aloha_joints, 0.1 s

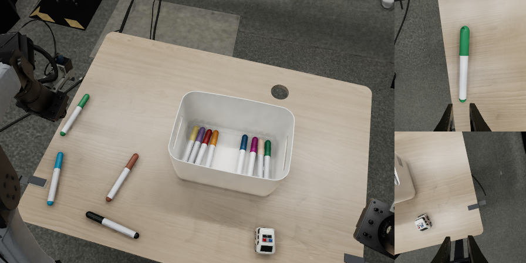R joints -14 72 79 -76 -1 -2, 255 -289 234, 36 -8 -93, -20 -98 1, 22. L joints 27 114 90 -54 6 32, 385 408 74, 22 0 -98, -9 -100 -2, 22. Camera 61 -35 807, 44 12 -89, 27 -96 0
[0.475, 1.996, 1.571, -0.948, 0.099, 0.558, 0.24, -0.236, 1.251, 1.386, -1.324, -0.009, -0.030, 0.24]

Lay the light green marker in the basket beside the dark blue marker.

[0.480, 1.988, 1.568, -0.946, 0.130, 0.575, 0.23, -0.236, 1.251, 1.386, -1.324, -0.009, -0.030, 0.23]
